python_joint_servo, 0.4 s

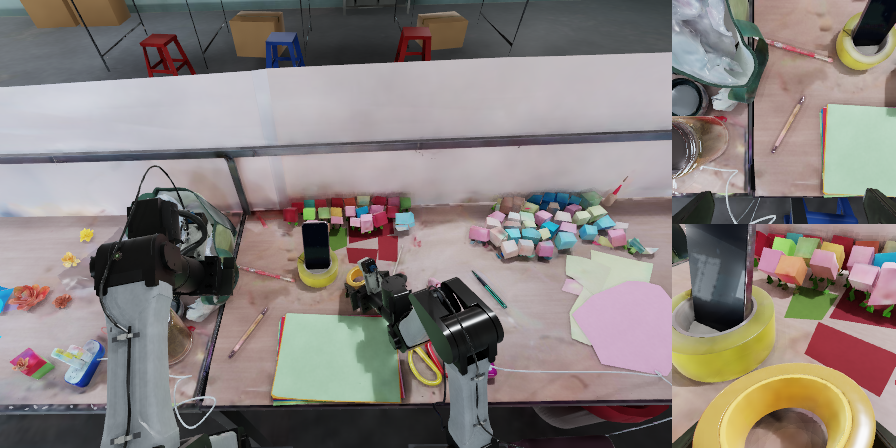R joints 20 118 38 60 -9 -4, 434 -42 47, 82 47 -34, 50 -87 0, 83. L joints 13 77 98 -85 6 11, 272 271 314, 45 -1 -89, 1 -100 1, 92. Camera -78 12 860, 67 1 -74, -1 -100 -2
right.servo_j([0.357, 2.059, 0.667, 1.046, -0.162, -0.062])
right.gripper.move(0.083)
left.servo_j([0.218, 1.345, 1.718, -1.482, 0.107, 0.185])
left.gripper.move(0.092)

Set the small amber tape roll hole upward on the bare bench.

right.servo_j([0.365, 2.145, 0.669, 1.089, -0.151, -0.051])
right.gripper.move(0.077)
